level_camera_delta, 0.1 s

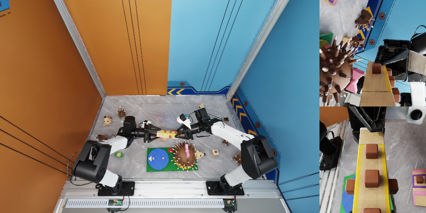R 97 710 380, -91 39 -11, 6 38 92, 31. L -11 710 390, 99 15 7, 12 -92 36, 52. Camera 884, 0 76 65, 100 1 0

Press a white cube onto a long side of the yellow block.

R501496497501500501469 L501499497500501499499
